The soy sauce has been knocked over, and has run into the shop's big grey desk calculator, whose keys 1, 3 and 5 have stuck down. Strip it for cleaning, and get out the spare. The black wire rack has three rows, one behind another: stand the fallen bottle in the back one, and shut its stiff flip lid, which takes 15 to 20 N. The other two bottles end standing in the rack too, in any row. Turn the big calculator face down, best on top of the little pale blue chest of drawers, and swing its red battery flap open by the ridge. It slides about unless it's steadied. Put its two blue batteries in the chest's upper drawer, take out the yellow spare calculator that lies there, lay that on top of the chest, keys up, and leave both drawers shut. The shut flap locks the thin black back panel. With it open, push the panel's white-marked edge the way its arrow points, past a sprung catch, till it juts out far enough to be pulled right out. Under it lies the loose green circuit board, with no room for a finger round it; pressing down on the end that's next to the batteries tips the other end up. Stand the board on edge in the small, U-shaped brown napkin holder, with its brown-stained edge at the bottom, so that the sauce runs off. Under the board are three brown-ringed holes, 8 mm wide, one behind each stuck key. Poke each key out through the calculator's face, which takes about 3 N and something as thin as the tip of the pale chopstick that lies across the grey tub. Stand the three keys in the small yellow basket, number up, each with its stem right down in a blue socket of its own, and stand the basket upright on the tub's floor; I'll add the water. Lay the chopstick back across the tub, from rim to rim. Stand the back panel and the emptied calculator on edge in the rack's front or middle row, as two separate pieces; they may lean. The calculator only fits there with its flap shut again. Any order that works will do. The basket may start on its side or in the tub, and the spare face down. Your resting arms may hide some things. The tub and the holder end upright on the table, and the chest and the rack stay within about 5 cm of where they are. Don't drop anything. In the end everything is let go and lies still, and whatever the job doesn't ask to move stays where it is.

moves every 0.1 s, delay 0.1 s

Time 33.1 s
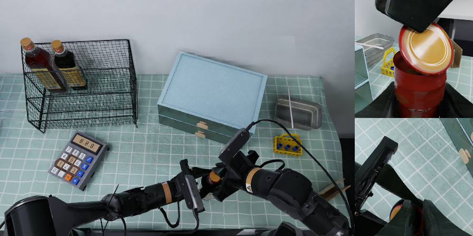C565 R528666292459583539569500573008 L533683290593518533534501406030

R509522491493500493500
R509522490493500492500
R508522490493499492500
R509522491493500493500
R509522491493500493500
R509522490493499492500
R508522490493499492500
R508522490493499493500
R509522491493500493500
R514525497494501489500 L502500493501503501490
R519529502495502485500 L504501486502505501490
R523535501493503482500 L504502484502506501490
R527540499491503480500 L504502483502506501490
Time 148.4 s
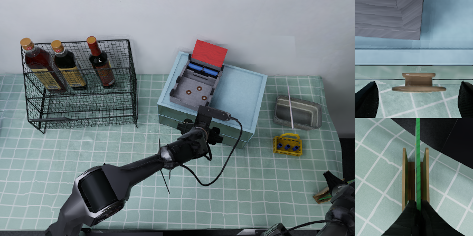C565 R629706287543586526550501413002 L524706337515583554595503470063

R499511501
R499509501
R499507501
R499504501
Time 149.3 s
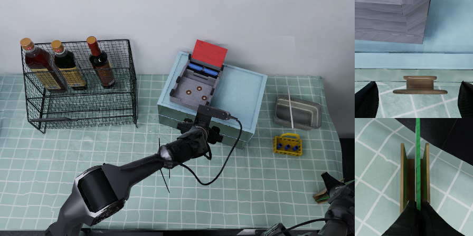C565 R629710287543587526549501413002 L524706338515583554596502471063

hold
hold
L500500500500500500472
L500500500500500500472
L499500500500500500485
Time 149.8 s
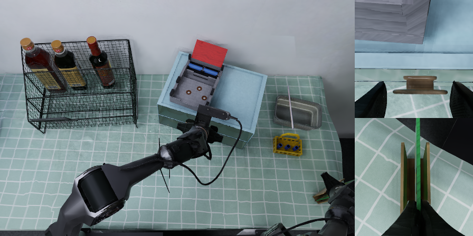C565 R629710287543587525550501413002 L524706338515583554596502470044

L499500500500500500495
L499500500500500500495
L499500500500500500495
L499500500500500500505
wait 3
R500500500500500500524 L495501486
R500500499500500500524 L490501472
R500500499501500500516 L486502461
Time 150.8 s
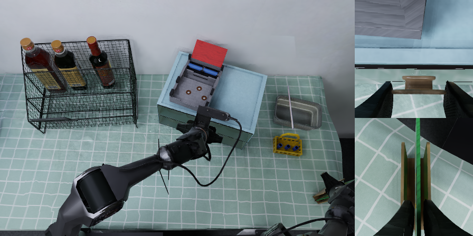C565 R629710287543587525550501413016 L523706336516583554595502470039

L484502458
R495485497 L486501462
R490471494 L488501467
R487461491 L490501470
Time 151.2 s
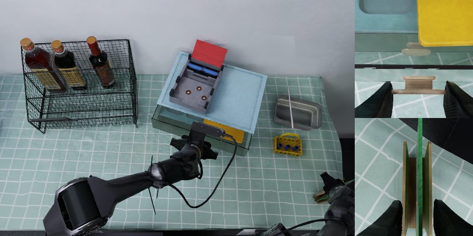C565 R628708287542587526550501414025 L519706323516582554595502470039

R490471493 L493500480
R493474507499495500500 L491500478
R496473519499490500500 L490501473
R498471523500489500500 L489501472
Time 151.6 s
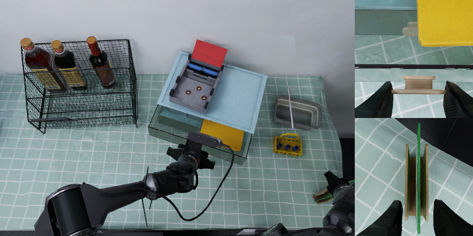C565 R626698287542587527552501415025 L517706316516582555595501470039

R500480530499487501500 L489501472
R500489537499486502500 L489501471
R502494542499484502500 L489500470
R501496543499484501500 L489500470
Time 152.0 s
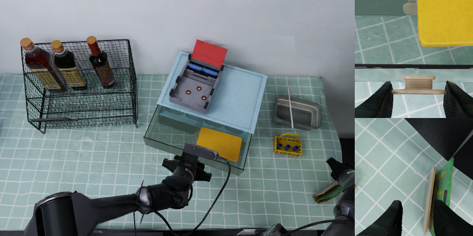C565 R626692297538587532564500423025 L514706307516582555595501470039

R500497545500484500500 L489501470499499501500
R499497546500484500500 L489500469
R500496532501490500500 L493500478
R498497532501490500500 L496500487
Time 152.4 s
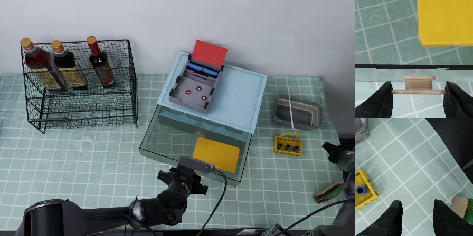C565 R626692311530588536576500435025 L511706298516582554595501470039

R497499537501488500500 L498500494
R496500544501486499500 L499500496
R493501546502485499500 L499500496
R491502546502485499500 L499500497
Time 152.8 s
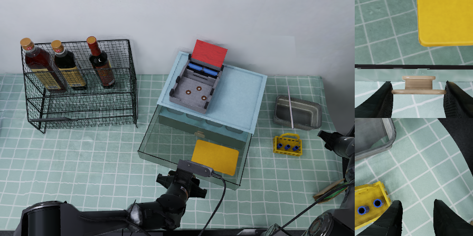C565 R625693322525589539584500446025 L510706297516582554595501470039

R490503546501486499500 L500500498
R489504545501486500500
R487506544501486500500
R486506544502486500500
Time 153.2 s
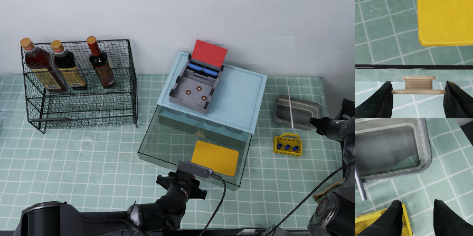C565 R621696337518589542592500460025 L510706296516583554595501470039

R484507543502487499500
R482508542502487499500
R482508539502488499500
R487504528502491500500
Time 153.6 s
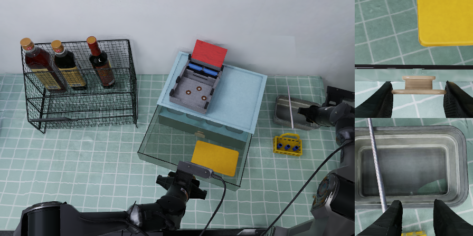C565 R616701350511589544597500474025 L510706296516583554595501470039

R489503523502493500500
R490502520502494500500
R490502519502494499500
R490501517502494499500
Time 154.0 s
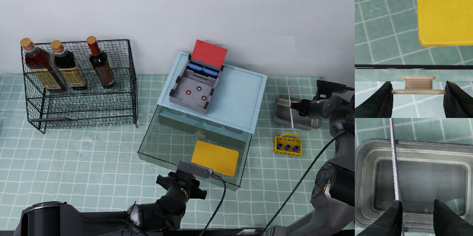C565 R612704357507589544598501482025 L510706296516583554595501470039

R492500515502495500500
R493499513502496500500
R495498511502497500500
R495498510502497500500
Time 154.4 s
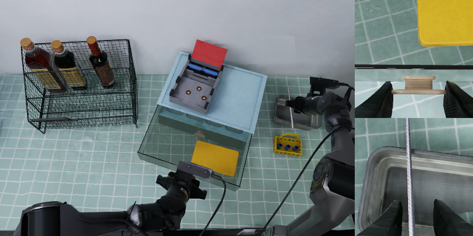C565 R609706361505589545599500488025 L510706296516583554595501470039

R495498511502497500500
R495498511502497500500
R496497508
R497496505
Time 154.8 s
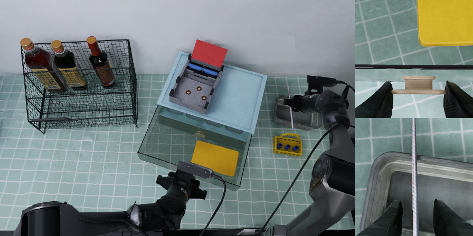C565 R608707363504589545600501490025 L510706296516583554595501470039

R499495504
R499495504
R499495504
R499495504
R500496503
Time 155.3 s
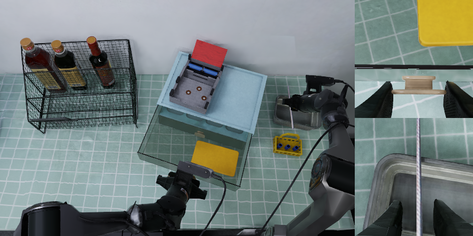C565 R607706363503589545600501491025 L510706296516583554595502470039

R500497502
R500498501
hold
hold
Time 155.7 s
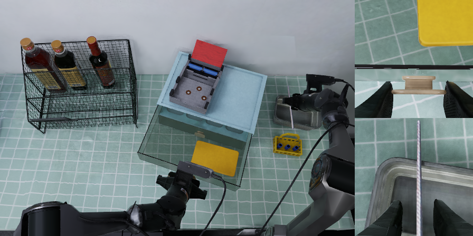C565 R607706364503589546600501491025 L510706296516583554595502470039

hold
R501509508
R503517515
R503518514
R502519512
R502517510
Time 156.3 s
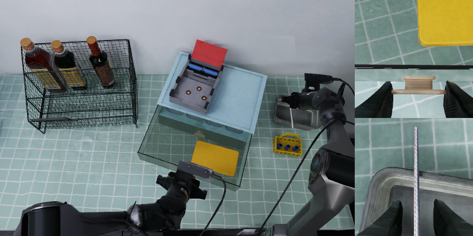C565 R608710368504588547600501491025 L510706296516583554595502470039

R502515510
R501512507500501500500
R500510505
R501509504
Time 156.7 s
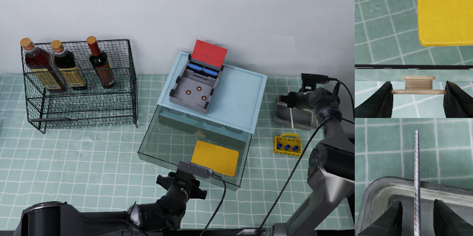C565 R608714371504588547600501491025 L510706296516583554595502470039

R501509504
R501510504
R501510504
R501509503
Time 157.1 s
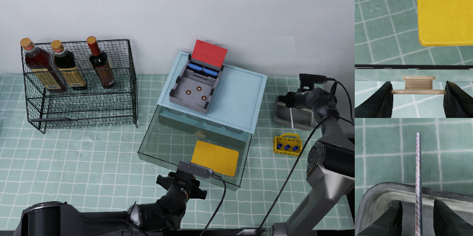C565 R608717372504588547600500492025 L510706296516583554595502470039

R500506502
R500504501
R500504500
R500504500
R500503500
R500504499
R500504499
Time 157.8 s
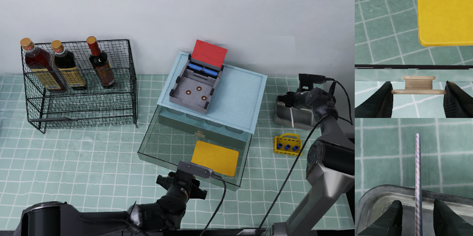C565 R609718373504588547600500491025 L510706296516583554595502470039

R500503499
R499503498
R499503498
R499503498
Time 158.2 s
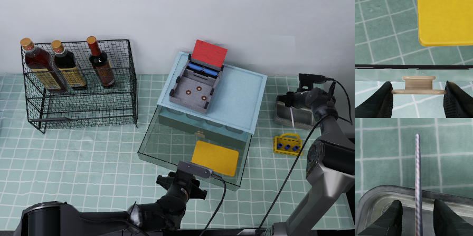C565 R609718374504588547600500491025 L510706296516583554595502470039

R500503498
R500502498
R499502498
R499502499
R500502499
R500502498
R499502499
R499502499
R500502499
R500502499
R500502499
R500502499
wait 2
R499501499500500500475
R500501499500500500475
R500499500500500500489
R500495501
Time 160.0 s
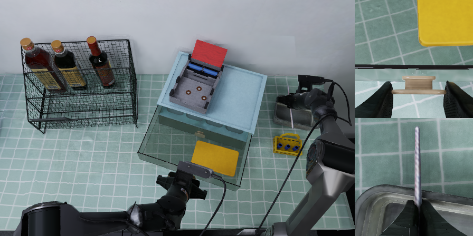C565 R609720373504589546600501491004 L510706296516583554595502470039

R500495501
R500496501
R500496501
R500496501
R500496501
R500496501
R500496501
R500497501
R500497501
R501497501
R501497501
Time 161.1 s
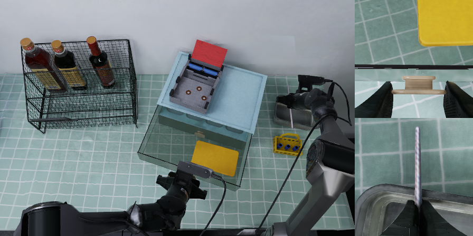C565 R608720373504589546600501491004 L510706296516583554595502470039

R501497501
R501498502
R501498501
R501499501
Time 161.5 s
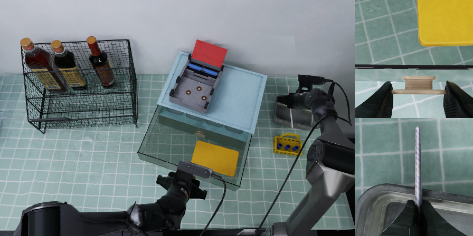C565 R608719373504589546600501491004 L510706296516583554595502470039

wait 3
R499477501
R499454500
R488445499501505506497
R478448498501510511497
R470465496500513516497
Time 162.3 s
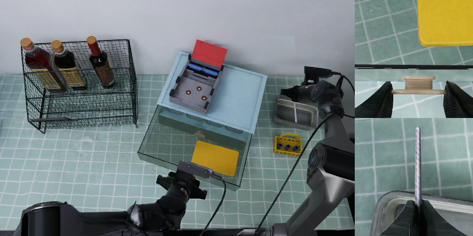C565 R607706373502588548599504487004 L510706296516583554595502470039

R465476496500514518497
R464482495499515519497
R463482495499515520496
R463482494499515521496
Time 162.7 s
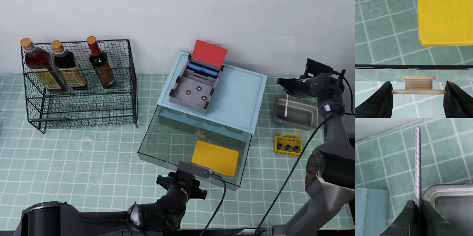C565 R597696373495587549593522472004 L510706296516583554595502470039

R463482493498515521497
R463483491497514521497
R462484489496514521497
R462484488495513521497
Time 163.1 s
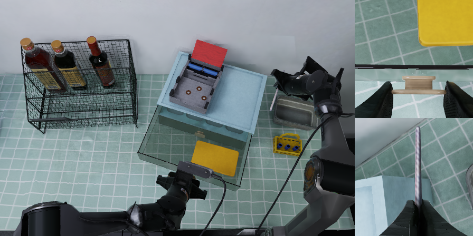C565 R585688371483584551578543455004 L510706296516583554595502470039

R462483487495513521497
R462483486494513521497
R462483485493513521496
R462483484492512522497
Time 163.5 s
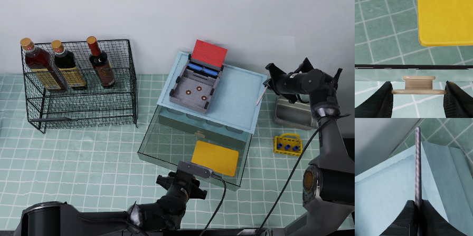C565 R574682368474582551562555443004 L510706296516583554595502470039

R462483482491512522497
R463483481491511521496
R463482480490511521497
R463482479489510521497
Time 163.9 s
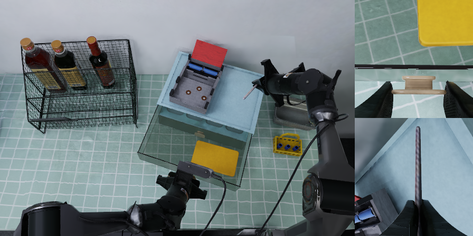C565 R563675363463578550540562432004 L510706296516583554595502470039

R463482478488510521496
R464482476488509521497
R464482475487509520497
R465482474486508520497
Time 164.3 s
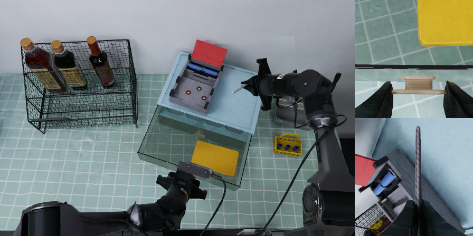C565 R552667357452574547517560422004 L510706296516583554595502470039

R465482474485508520497
R466484477485508520496
R466485481484507519496
R465488489484507519497
